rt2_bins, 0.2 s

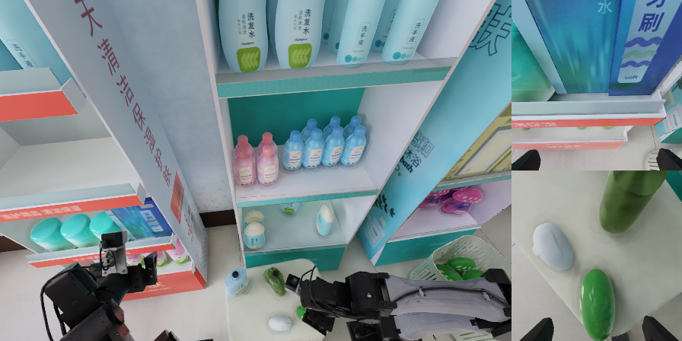R 72 -85 136, 20 29 -94, 83 -56 0, 73. L 190 367 309, 84 1 -55, 1 -100 -1, 92. Camera -76 63 884, 68 -4 -73, -10 -99 -3

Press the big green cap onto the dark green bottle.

0 128 129 129 128 129 128 51 128 128 128 128 128 128 0
